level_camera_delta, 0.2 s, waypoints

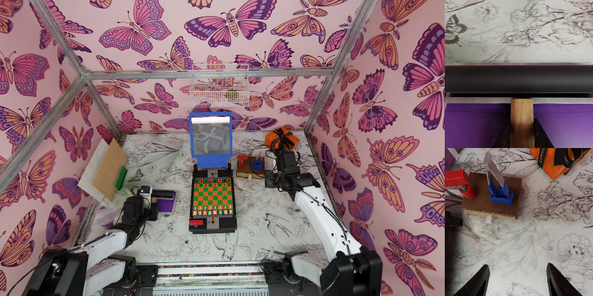R 212 711 413, -1 82 57, 100 0 2, 60. L -325 862 361, 4 68 73, 100 1 -5, 22. Camera 888, 0 78 63, 100 1 0

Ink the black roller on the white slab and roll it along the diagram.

R500500500 L500500500500500500528
